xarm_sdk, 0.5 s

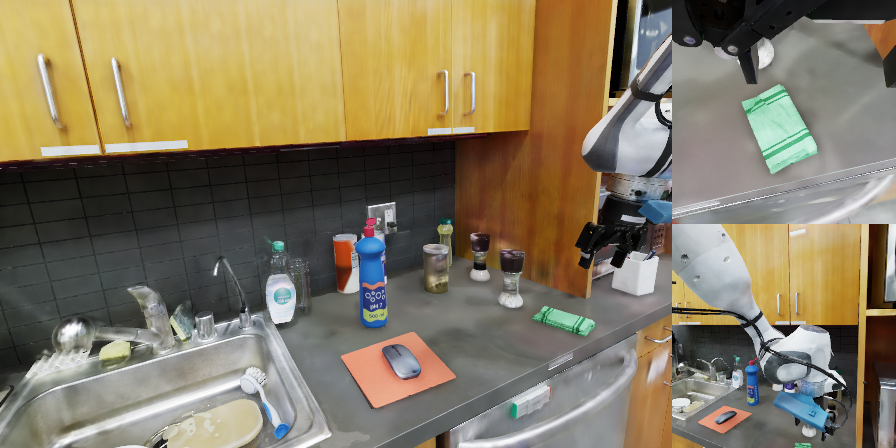R 387 -228 147, 22 9 -97, -18 -97 -14, 87. Camera -21 575 441, 90 -38 -21, -40 -91 -8
arm.set_servo_cartesian([386.8, -228.0, 147.1, -172.1, -11.3, -12.3])
arm.set_gripper_position(850)

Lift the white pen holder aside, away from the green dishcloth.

arm.set_servo_cartesian([397.1, -412.7, 118.7, -176.6, -26.5, -13.1])
